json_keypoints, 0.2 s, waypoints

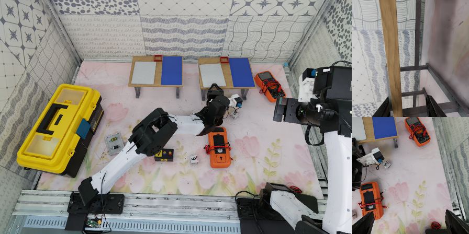R 227 -334 313, 56 -9 -82, -15 -99 1, 92. L 490 -143 92, 99 -4 -15, -15 -1 -99, 44. Camera -143 -3 863, 53 3 -85, 3 -100 -2
{"right": {"points": [159.0, -323.3, 411.8, 234.8, -278.8, 312.7, 218.4, -389.8, 313.9]}, "left": {"points": [371.6, -137.8, 110.0, 485.2, -143.3, 60.2, 494.9, -142.8, 123.5]}}

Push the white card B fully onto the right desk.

{"right": {"points": [159.1, -323.3, 411.8, 234.8, -278.7, 312.7, 218.4, -389.9, 313.9]}, "left": {"points": [373.6, -139.6, 108.3, 486.8, -145.6, 57.6, 497.0, -145.9, 120.3]}}
